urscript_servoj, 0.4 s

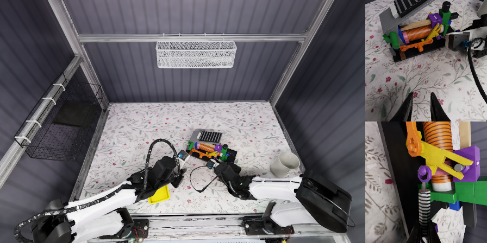R joints 50 78 21 5 43 -28, 259 -170 45, 80 -10 -59, 51 -42 75, 13. L joints -53 60 32 -10 -6 -4, 208 55 134, 55 -57 -61, -72 -70 0, 24. Camera -123 62 872, 63 -1 -78, -2 -100 0
servoj([0.8691, 1.3639, 0.3660, 0.0835, 0.7543, -0.4896]) # right
rq_move(221) # right
servoj([-0.9275, 1.0437, 0.5581, -0.1694, -0.0978, -0.0774]) # left
rq_move(190) # left

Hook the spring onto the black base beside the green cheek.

servoj([0.7873, 1.3321, 0.2817, 0.2370, 0.6660, -0.6903]) # right
rq_move(255) # right
rq_move(191) # left
